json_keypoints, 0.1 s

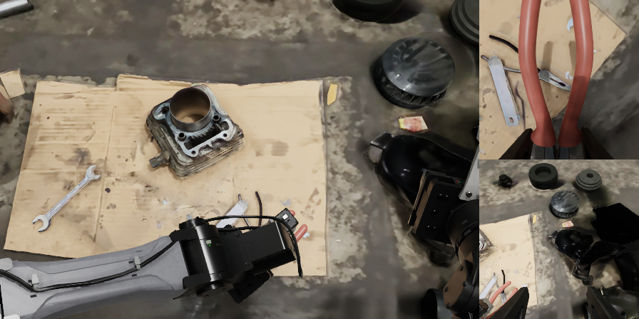R 331 -267 348, 74 4 -67, 6 -100 0, 61. L 222 -41 86, 27 -13 -95, -57 -82 -5, 50. Camera 66 -79 868, 39 12 -91, 29 -96 0
{"right": {"points": [242.1, -271.3, 428.7, 328.4, -226.2, 347.8, 332.9, -307.0, 347.9]}, "left": {"points": [189.5, -24.8, 201.0, 201.6, -69.3, 84.9, 241.6, -12.3, 88.1]}}

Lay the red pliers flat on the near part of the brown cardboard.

{"right": {"points": [242.1, -271.4, 428.7, 328.4, -226.4, 347.9, 333.0, -306.5, 348.0]}, "left": {"points": [187.2, 14.4, 196.1, 207.8, -16.8, 81.2, 224.4, 5.9, 81.5]}}
